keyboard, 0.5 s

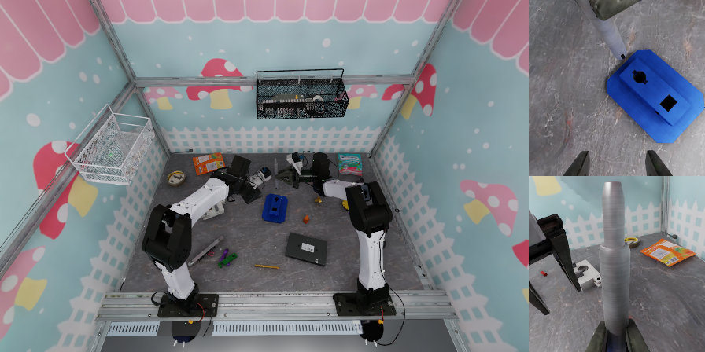R 60 721 586, -99 9 9, 10 14 98, 16. L -30 745 514, 45 81 37, 54 9 -84, 43. Camera 876, 0 78 63, 100 0 0

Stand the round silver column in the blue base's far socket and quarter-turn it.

R> d2 f21 s23 i2 q7 j1 x15 L> f1 x1
